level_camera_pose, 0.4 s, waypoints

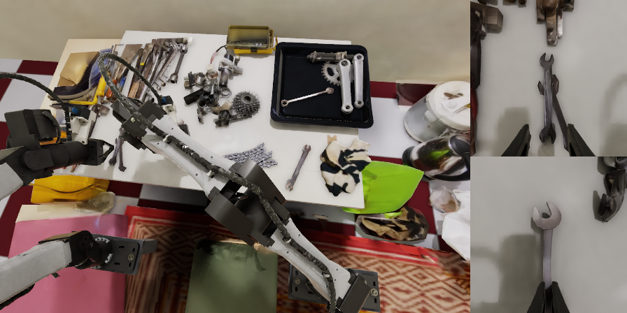R -199 582 251, -1 95 31, 99 -4 13, 9. L -415 558 228, 7 87 48, 99 -1 -12, 39. Camera 618, -6 94 32, 100 6 0
R450645313499595531599496513009 L396639307507587548599499488039

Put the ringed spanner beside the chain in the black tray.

R464625312502594533600499496000 L396639307507587548599498488038
